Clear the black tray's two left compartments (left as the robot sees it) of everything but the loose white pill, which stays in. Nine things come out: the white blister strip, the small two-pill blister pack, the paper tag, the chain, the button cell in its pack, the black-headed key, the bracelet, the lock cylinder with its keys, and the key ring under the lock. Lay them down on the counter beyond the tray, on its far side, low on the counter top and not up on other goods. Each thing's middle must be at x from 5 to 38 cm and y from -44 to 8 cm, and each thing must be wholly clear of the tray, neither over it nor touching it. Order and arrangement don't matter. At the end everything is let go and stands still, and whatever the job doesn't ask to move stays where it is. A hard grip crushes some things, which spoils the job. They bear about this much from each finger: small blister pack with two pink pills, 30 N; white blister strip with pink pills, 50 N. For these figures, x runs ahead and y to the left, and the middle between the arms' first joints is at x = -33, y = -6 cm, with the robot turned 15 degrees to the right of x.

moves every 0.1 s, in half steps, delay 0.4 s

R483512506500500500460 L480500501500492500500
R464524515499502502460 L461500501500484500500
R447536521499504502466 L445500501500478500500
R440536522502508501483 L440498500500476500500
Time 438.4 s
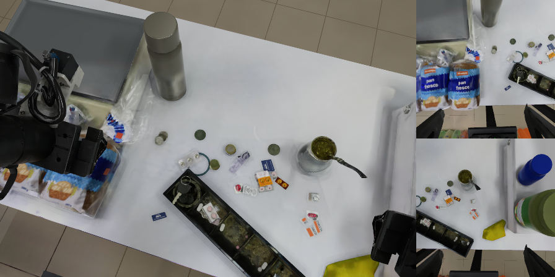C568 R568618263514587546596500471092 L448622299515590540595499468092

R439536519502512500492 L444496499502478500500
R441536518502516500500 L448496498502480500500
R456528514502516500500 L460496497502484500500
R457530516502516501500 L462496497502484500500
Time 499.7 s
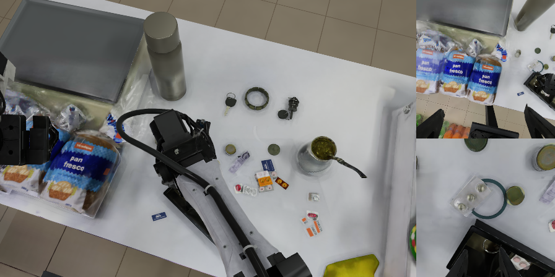C568 R490685298499599516597505477034 L429622300504590543600498495092

R486486485
R486486485
R486486485
R486486485
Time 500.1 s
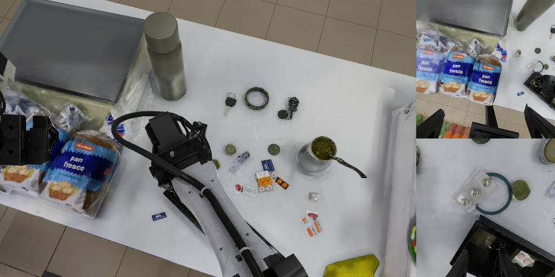C568 R488685297498599515597505477034 L429622300504590543600498495092

R486486485
R491486488
R496486493
R499486496
R500486498
R500486498
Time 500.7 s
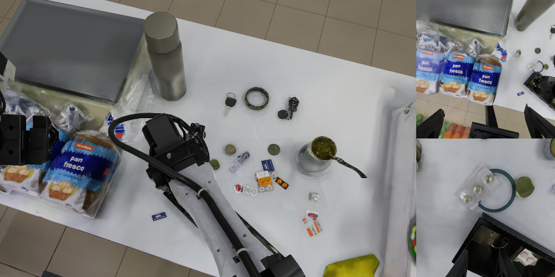C568 R487686295498599514597505477034 L429622300504590543600498495092

R500484498
R500484498
R500484498
R500484498
R500486498
R500488498
R500494498
hold
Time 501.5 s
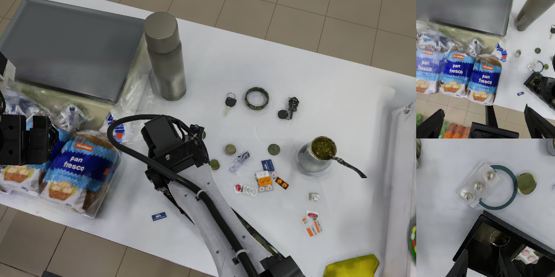C568 R487685295498599515597506477034 L429622300504590543600498495092

hold
R501512496498500499481
R501526494493500496481
R504544491490500494491
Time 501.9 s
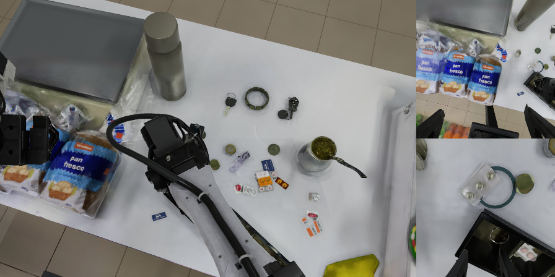C568 R487684295497599515597506477034 L429622300504590543600498495092

R504556491488500493500
R504558491488500493500
R506564488486500491500
R507560488488500493500
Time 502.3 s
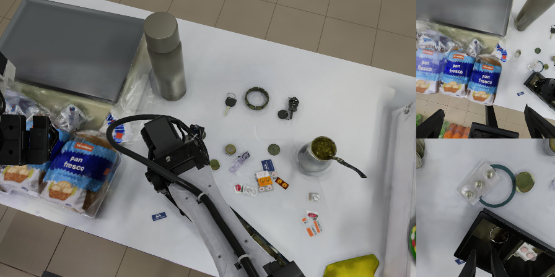C568 R487684294498599514597506477015 L429622300504590543600498495092

R508556490488500493500
R506554490488500493500
R505552495490500494500
R505548495490500494500
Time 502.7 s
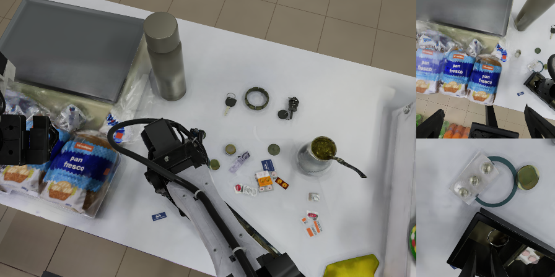C568 R487689293500599510597503477015 L429622300504590543600498495092

R504546493490500494500
R506548492490500494500
R505542495492500494500
R505538495493500496500
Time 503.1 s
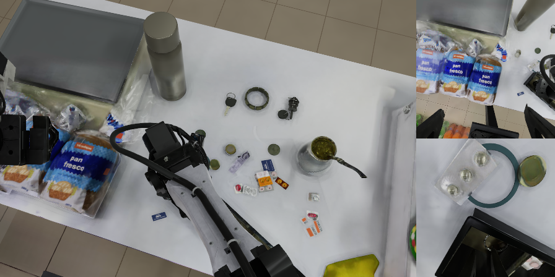C568 R488692292501600507597500477015 L429622300504590543600498495092

R503534497493500496500
R503534497495500495500
R503532497495500495500
R503532497495500495500
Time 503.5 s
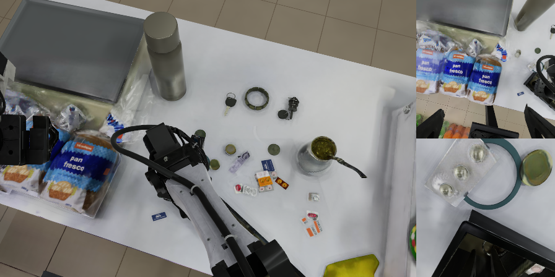C568 R488694292502600506597499477015 L429622300504590543600498495092

R503532497495500497500
R503532497495500497500
R505530497495500495500
R504530499495500497500
R504530499
R504530499495500497500
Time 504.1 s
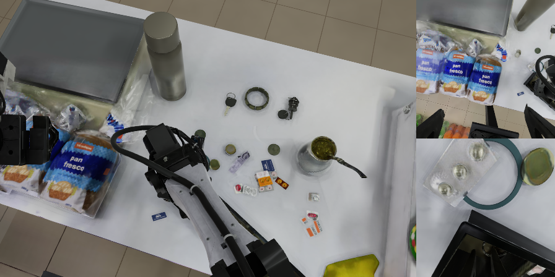C568 R488694291503600505597499477015 L429622300504590543600498495092

R504530499495500497500
R504530499495500497500
R504530499
R504530499495500497500
R504524499
R502524500
R504524499
R503522497
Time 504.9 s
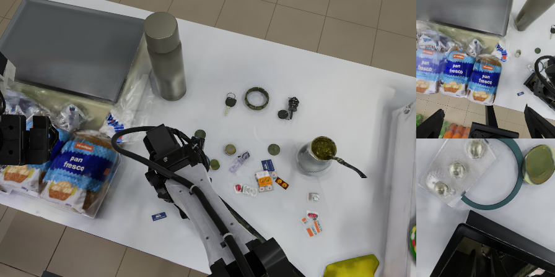C568 R488695291503600505597498477015 L429622300504590543600498495092

R503522497495500497495
R503524497495500497495
R503522497495500497494
R503522495495500497495
R505520495495500497495
R507520494495500495495
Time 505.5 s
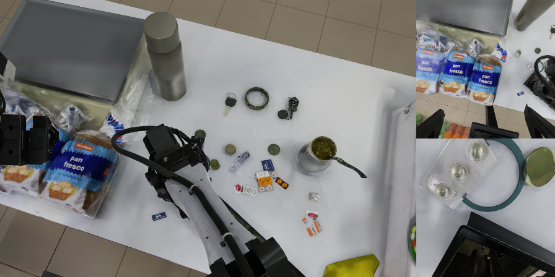C568 R488695292502600506597499477009 L429622300504590543600498495092

R507520494495500495500
R507520494495500495500
R507520494495500495505
R507520494495500495500
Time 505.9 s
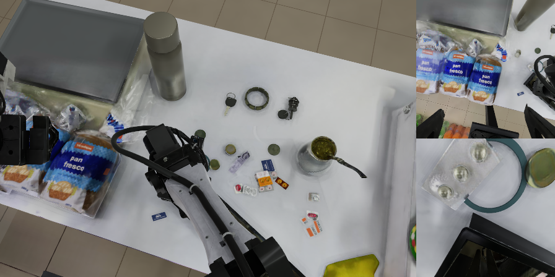C568 R488695292502600506597499477005 L429622300504590543600498495092

R507520494495500495500
R507520494495500495500
R507520494495500495500
R507520494495500495500
R507520494495500495500
R507520494495500495500
R502496500500500500500
R497470507507500503500
R488450509512500506500
R476430512516500508500
R473412515521500510500
R471398517524500513500
R482402521523502511500
R490412521521502511500
R499418529518502508500
R504420534515502505500
R511430557520500499500
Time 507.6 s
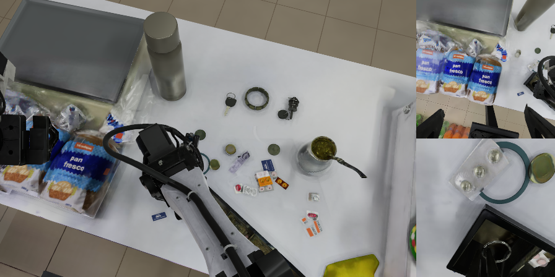C568 R484688292498599512597504478005 L429622300504590543600498495092

R518442578524500498500
R535460595525502492500
R547478602524502488500
R542490581520500487500
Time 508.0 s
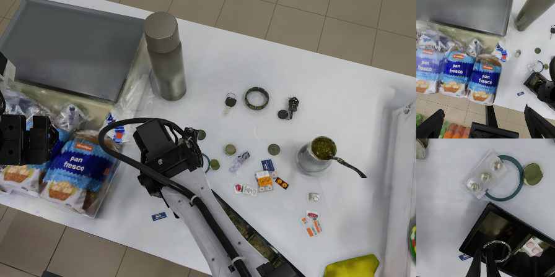C568 R483682295496599516597507478005 L429622300504590543600498495092

R540488583522500487500
R540482591523500486500
R541480597523500486500
R548484598523500484500
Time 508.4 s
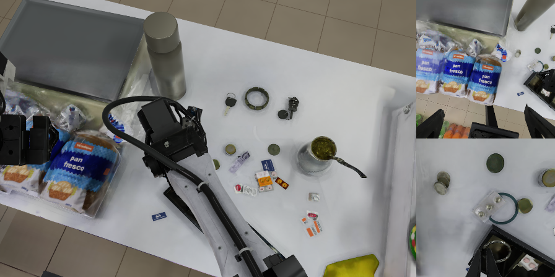C568 R487680306498597524597507477005 L429622300504590543600498495092

R548484602525500484500
R548484602525500484500
R546492600523500484500
R544498599521502485500
